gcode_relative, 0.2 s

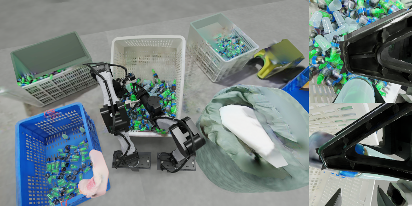R 363 125 556, 81 59 8, -26 25 93, 44. L 337 174 521, 17 -51 -84, -88 -46 10, 30. Camera -173 14 1304, 50 0 -87, 4 -100 2

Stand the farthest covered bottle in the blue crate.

T1 G91 G1 X4.7 Y-21.3 Z6.3 A0.8 B-1.5 C-0.5 S44.6
T2 G91 G1 X0.0 Y-0.7 Z0.1 A0.0 B0.0 C0.0 S28.5
